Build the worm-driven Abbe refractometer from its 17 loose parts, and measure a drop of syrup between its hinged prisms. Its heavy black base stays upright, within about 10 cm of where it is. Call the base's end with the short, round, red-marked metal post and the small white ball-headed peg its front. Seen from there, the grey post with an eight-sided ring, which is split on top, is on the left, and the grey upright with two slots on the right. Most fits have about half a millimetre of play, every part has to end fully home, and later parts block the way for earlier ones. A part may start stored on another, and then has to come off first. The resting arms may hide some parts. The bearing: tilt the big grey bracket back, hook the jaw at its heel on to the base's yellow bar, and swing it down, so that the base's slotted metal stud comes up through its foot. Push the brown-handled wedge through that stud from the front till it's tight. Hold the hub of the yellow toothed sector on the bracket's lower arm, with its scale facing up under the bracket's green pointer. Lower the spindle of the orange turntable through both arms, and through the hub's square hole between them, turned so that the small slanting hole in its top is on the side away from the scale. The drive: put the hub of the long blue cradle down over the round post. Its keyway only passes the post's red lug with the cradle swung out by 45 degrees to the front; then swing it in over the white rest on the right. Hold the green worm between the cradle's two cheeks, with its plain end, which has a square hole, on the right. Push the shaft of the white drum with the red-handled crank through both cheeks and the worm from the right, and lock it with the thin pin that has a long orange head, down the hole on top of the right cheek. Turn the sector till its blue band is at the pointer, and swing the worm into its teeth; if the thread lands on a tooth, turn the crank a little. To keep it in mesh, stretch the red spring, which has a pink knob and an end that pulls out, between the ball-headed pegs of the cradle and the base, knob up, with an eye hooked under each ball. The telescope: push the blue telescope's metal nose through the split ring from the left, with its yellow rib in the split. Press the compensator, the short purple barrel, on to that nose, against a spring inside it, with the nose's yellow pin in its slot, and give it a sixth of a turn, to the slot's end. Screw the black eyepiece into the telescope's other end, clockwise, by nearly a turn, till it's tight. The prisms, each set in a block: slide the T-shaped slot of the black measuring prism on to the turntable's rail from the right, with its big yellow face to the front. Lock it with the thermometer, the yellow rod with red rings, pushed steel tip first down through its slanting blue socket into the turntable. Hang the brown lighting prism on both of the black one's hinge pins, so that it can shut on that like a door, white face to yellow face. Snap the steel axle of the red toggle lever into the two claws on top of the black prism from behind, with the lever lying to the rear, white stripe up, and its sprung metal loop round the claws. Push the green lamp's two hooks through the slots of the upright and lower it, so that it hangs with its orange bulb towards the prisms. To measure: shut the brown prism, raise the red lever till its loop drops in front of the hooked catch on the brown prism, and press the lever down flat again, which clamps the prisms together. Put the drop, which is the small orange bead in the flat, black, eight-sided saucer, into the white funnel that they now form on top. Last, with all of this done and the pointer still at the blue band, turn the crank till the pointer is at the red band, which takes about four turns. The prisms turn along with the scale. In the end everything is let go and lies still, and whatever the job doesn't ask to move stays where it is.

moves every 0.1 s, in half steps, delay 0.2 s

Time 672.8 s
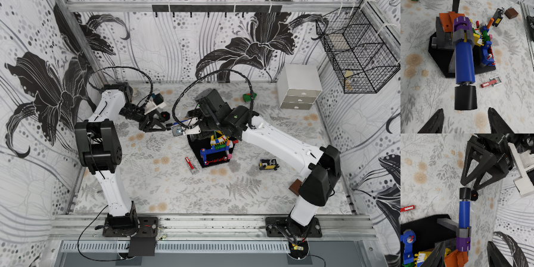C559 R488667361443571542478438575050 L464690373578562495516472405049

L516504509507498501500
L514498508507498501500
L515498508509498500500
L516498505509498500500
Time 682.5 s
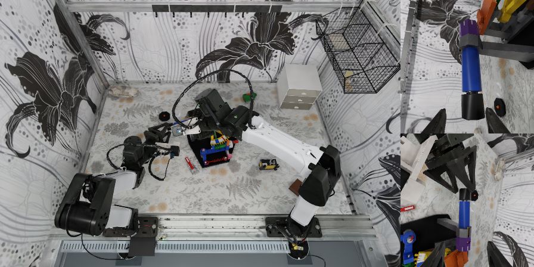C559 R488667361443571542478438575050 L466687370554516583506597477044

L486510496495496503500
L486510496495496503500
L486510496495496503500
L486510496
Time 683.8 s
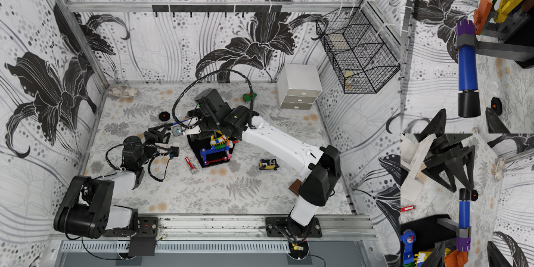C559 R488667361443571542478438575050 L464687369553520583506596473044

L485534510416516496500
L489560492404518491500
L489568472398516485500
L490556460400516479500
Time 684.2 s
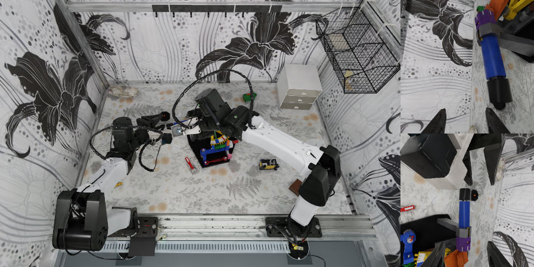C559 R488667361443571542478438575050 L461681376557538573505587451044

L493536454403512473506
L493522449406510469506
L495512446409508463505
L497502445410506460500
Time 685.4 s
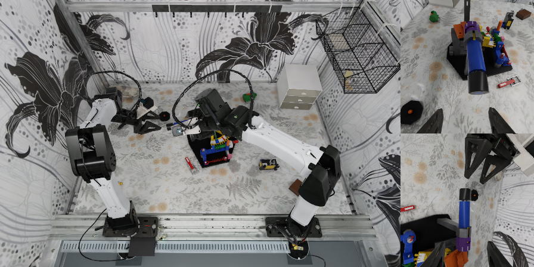C559 R488667361443571542478438575050 L458689376585552512519490402050

L517488482477494483500
L511492483481496485500
L504494482483496489500
L502494483484496488500
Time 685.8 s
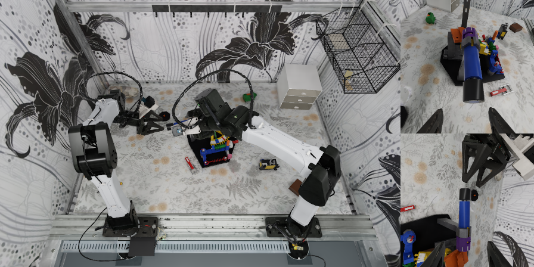C559 R488667361443571542478438575050 L460688376587548510520483404050

L501494481485496490500
L501494481485496490500
L501494481484496491500
L502492483485496490500
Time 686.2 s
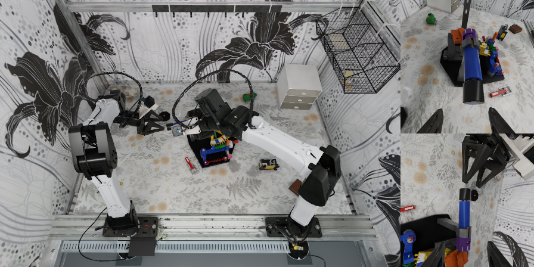C559 R488667361443571542478438575050 L460689376587548510520483404050

L502492483485498490500
L502492483485498490500
L501492481485498490500
L501490481485498490500
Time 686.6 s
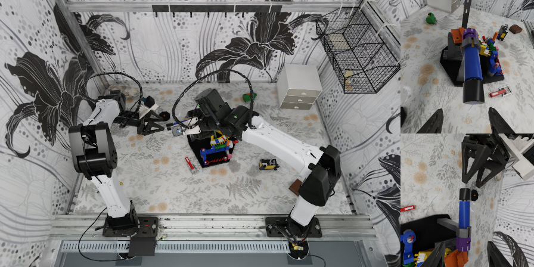C559 R488667361443571542478438575050 L460689376587548510521482404050

L501490481485498490500
L501490481485498490500
L501490481485498490500
L501490481485498490500
L502492483486498492500
L501494486490498494500
L500496491494498497500
L500498491495498498500
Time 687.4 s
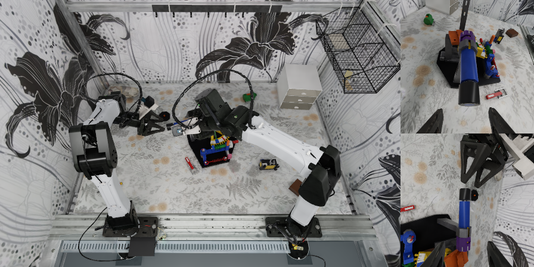C559 R488667361443571542478438575050 L461688374589545508520478405050

L498498492495498498500
L498498492495498498500
L498498492
L498500492495498498500
L498500492
L498500492
L498498492
L499498494
L497498495
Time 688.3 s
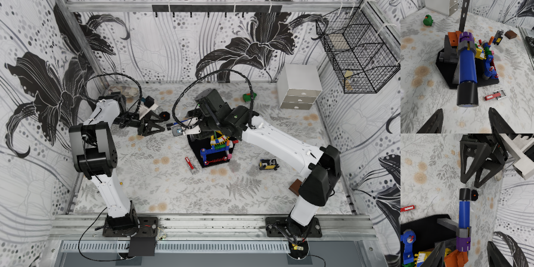C559 R488667361443571542478438575050 L461688374589544508520477405050

L497496495
L498496496
L498496496
L498496496
L498498496
L498496496
L498498496
L498496496
L503500496
L508502498496500500500
L513504500
L510502501
L508502502
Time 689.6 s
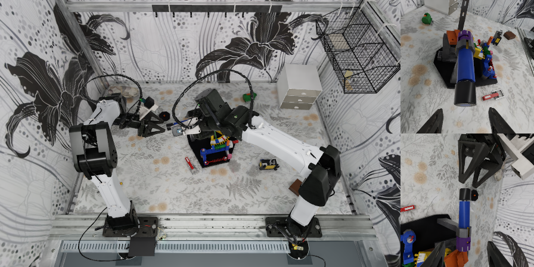C559 R488667361443571542478438575050 L461689373589544508521474406050

L505500502
L505500502
L505500502
L505500502
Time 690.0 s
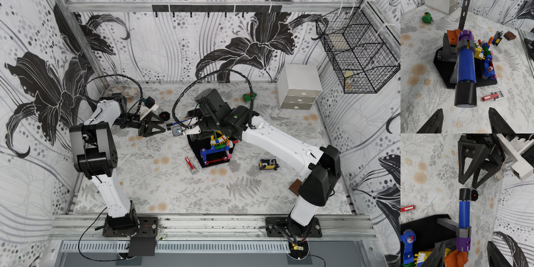C559 R488667361443571542478438575050 L462689373589544508521474406050

L505500502
L504500500
hold
L512504500
L520506503
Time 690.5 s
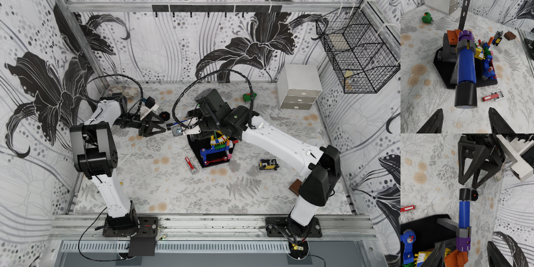C559 R488667361443571542478438575050 L462689373589544507521474406050

L523506504
L522502506
L517500507507500501500
L515498508507500501500
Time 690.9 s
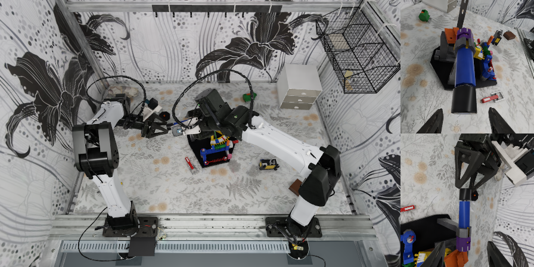C559 R488667361443571542478438575050 L465691373589544506520472406050

L515494508507500501500
L517492507507500501500
L512490505507500501500
L507488505507500501500
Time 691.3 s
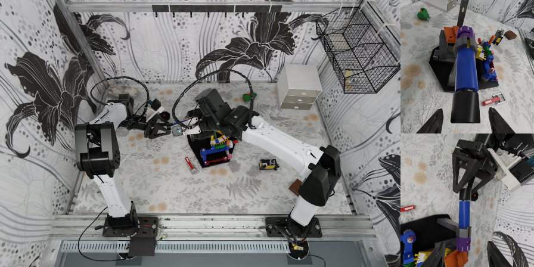C559 R488667361443571542478438575050 L467693373589545506520472406050

L503484505509498500500
L503484505507500501500
L502482504507500501500
L502482504507500501500
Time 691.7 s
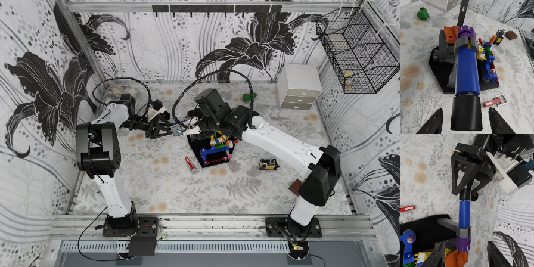C559 R488667361443571542478438575050 L468694374589544506520471406050

L502482504507500501500
L502482504507500501500
L502482504509500500500
L502482504509500500500
L502484504507500501500
L503488501
L503490501
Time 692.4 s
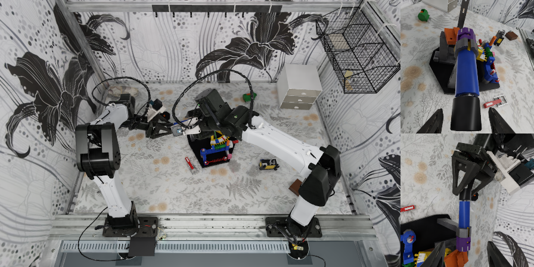C559 R488667361443571542478438575050 L468693374589544507521473406050

L503490501
L503490501
L503490501
L503492501
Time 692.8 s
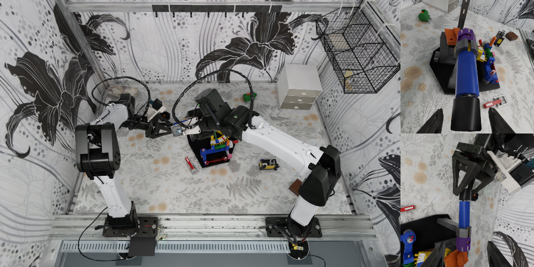C559 R488667361443571542478438575050 L468693374589544507521473406050

L501492502
hold
hold
hold
L500500500503500501460
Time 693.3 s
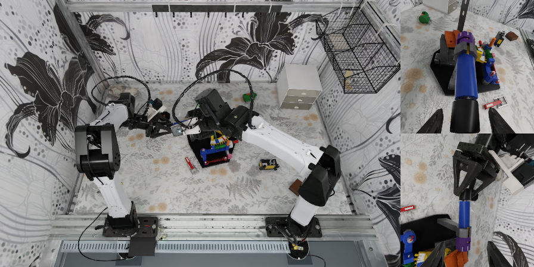C559 R488667361443571542478438575050 L468692374589544507521474406051

L500500500503500501460
L500500500500500500468
L500500500500500500471
L500500500500500500471
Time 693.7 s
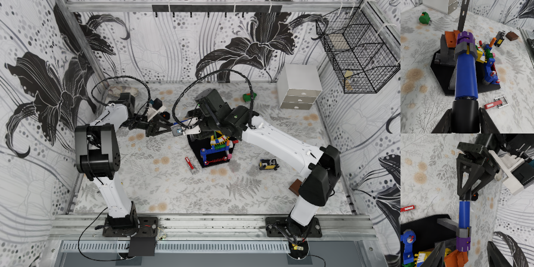C559 R488667361443571542478438575050 L468692374589544508521475405029

L500500500500500500471
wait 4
L503498501517498511490
L506496503534496520490
L505496504552496524490
L505498509558498523490
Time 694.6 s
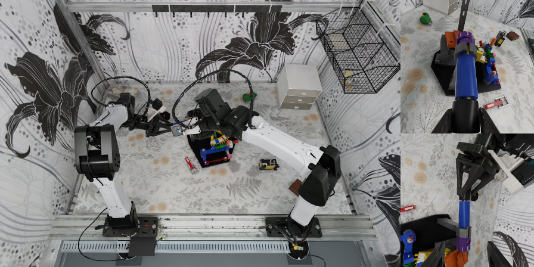C559 R488667361443571542478438575050 L468692374588546511522481404029

L506500511562500518490
L506502511564500517490
L506500511566500517490
L507500510566500517490
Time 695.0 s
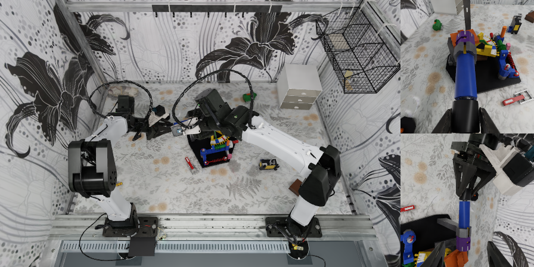C559 R488667361443571542478438575050 L468691374582549528524514404029

L506500511566502517490
L506498511567502518490
L506498511569502517490
L506496511570502519490
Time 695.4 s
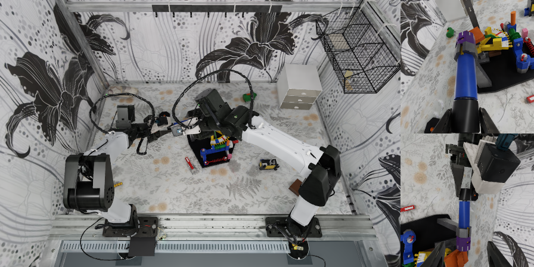C559 R488667361443571542478438575050 L468691374578544544523546414029

L506496511570502519490
L506494511571502521490
L507496508572502520490
L505496509572500520490
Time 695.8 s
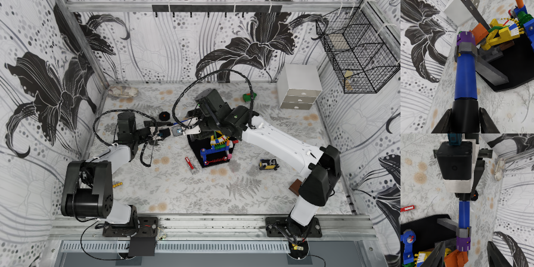C559 R488667361443571542478438575050 L468690374575534557518572433029

L505496509572500520490
L505496509572500520490
L504496507554500516490
L504496507535500510490
